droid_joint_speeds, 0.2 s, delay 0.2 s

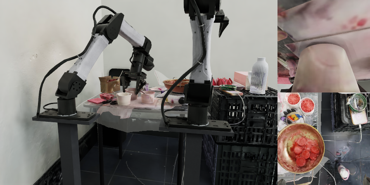R joints -13 77 99 -85 -5 -12, 270 -275 305, 46 -1 -89, 2 -100 2, 92. L joints -28 132 106 -91 5 -9, 289 62 46, -42 14 -90, -30 -95 -1, 64. Camera -653 -174 248, 96 20 -21, 20 -98 0

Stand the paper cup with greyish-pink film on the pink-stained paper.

[0.00, 0.00, 0.00, 0.00, 0.00, 0.00, 0.00, 0.00, -0.07, -0.02, 0.02, 0.00, 0.00, 0.06]
